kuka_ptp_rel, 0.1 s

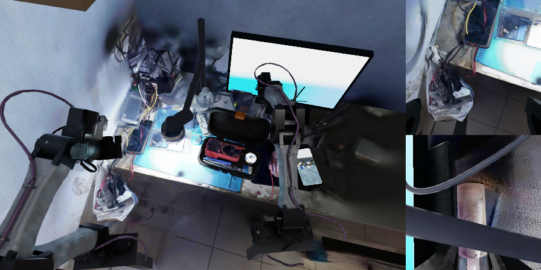R joints -3 153 127 -52 38 113, 539 -446 20, 13 -63 -76, -82 36 -44, 23. L joints -16 66 71 -68 -6 -15, 257 257 262, 48 -2 -88, 0 -100 2, 89. Camera -136 -35 937, 53 -3 -85, -8 -100 -2

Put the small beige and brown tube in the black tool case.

R: PTP_REL {A1 0.63, A2 -0.74, A3 0.73, A4 -1.78, A5 0.02, A6 0.71}
R: GRIP(3.6)
L: GRIP(89.6)
